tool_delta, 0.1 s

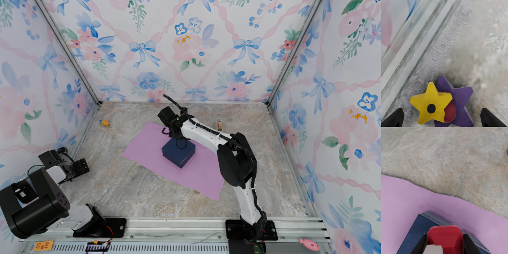R -34 696 521, 8 83 56, 99 1 -16, 36. L -550 791 364, -27 83 49, 87 0 49, 84. Camera 822, 0 78 62, 100 -1 0

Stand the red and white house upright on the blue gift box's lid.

R488482500500501496494 L503500507499501501499
